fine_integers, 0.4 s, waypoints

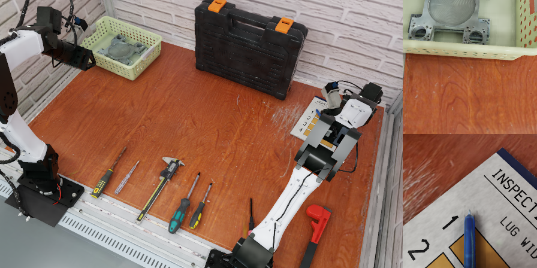R 585 -377 20, 48 41 -77, 63 -77 -2, 8. L 378 413 154, 61 -1 -79, -1 -100 0, 65. Camera -236 -295 882, 55 25 -80, 42 -91 0
58501,-37732,1975,-25930,-9145,-9122,836,37786,41284,15359,29699,-148,10139,6489

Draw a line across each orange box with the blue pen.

58890,-37476,2363,-25883,-9363,-9394,0,37764,41275,15330,29682,-156,10137,6520
